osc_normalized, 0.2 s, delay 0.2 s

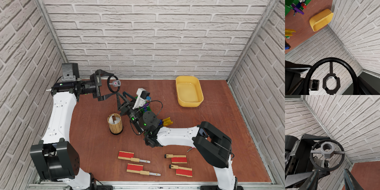R 348 161 319, 78 55 30, 60 -52 -61, 45. L 387 205 348, 44 -83 -33, 77 17 62, 80. Camera -131 70 901, 63 0 -77, 0 -100 0

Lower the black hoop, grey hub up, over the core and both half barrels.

[0.000, -0.003, 0.000, 0.000, 0.000, 0.000, 0.00, -0.001, 0.001, 0.001, 0.000, 0.000, 0.000, 0.17]
